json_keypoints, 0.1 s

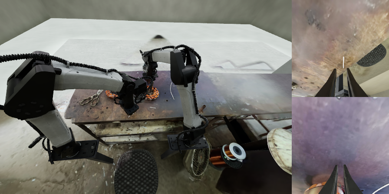R 442 -121 22, 11 4 -99, 34 -94 0, 14. L 177 23 34, 0 2 -100, -79 -61 -1, 25. Camera -110 -32 549, 61 -8 -79, -8 -100 4
{"right": {"points": [429.0, -126.1, 141.4, 436.0, -105.0, 22.2, 447.5, -136.8, 22.1]}, "left": {"points": [176.5, 20.6, 154.5, 158.9, 9.1, 34.2, 194.4, 36.2, 34.7]}}

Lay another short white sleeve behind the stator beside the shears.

{"right": {"points": [428.9, -126.0, 141.1, 436.1, -104.7, 22.0, 447.7, -136.7, 21.8]}, "left": {"points": [176.4, 20.2, 156.5, 157.6, 7.8, 36.4, 193.8, 35.4, 36.5]}}
